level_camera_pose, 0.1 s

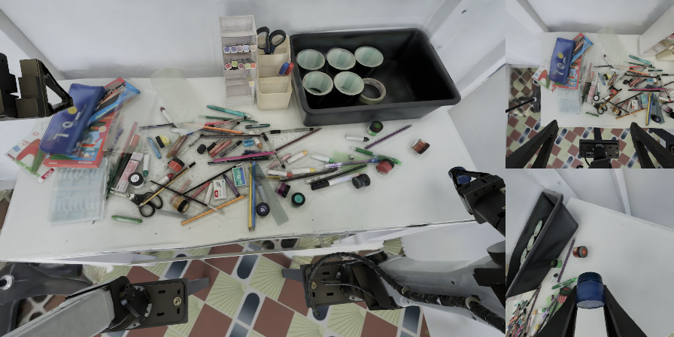R 488 484 191, 8 58 81, 66 58 -48, 33. L -295 260 204, -2 88 47, 100 -2 10, 93. Camera 564, 3 92 40, 100 -3 0
R622621298508558581566558452033 L426565301498588547600498510093

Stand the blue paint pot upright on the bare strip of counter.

R627615294517544588591527469026
